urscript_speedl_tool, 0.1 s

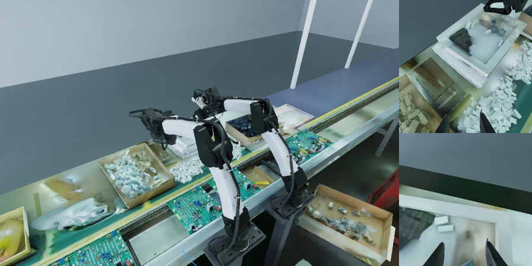R -14 679 1170, -58 61 54, 66 -3 75, 45. L -141 637 889, 12 67 73, 99 0 -16, 33. Camera 824, 0 56 83, 100 0 0

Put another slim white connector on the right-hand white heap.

speedl(in_tool([0.001, -0.052, 0.087, 0.07, 0.00, -0.03]), a=5) # right
rq_move(132) # right
speedl(in_tool([0.000, 0.000, 0.000, 0.00, 0.00, 0.00]), a=5) # left
rq_move(167) # left
